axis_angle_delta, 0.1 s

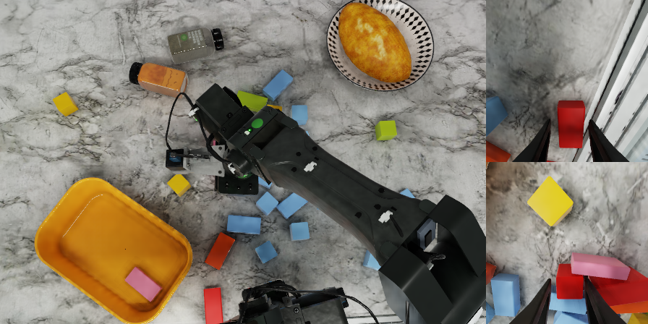R 317 16 31, 2 25 -97, 100 -6 1, 39. L 80 -52 19, 3 -13 -99, -97 -24 0, 45. Camera 152 -3 749, 25 -1 -97, -6 -100 0

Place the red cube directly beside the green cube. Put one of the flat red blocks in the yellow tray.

right position: 0.0 -0.1 -1.0; rotation: -0.76 0.53 0.37 1.4; gripper: 3.8
left position: -0.1 0.2 -0.8; rotation: 0.71 0.30 0.64 1.6; gripper: 4.6
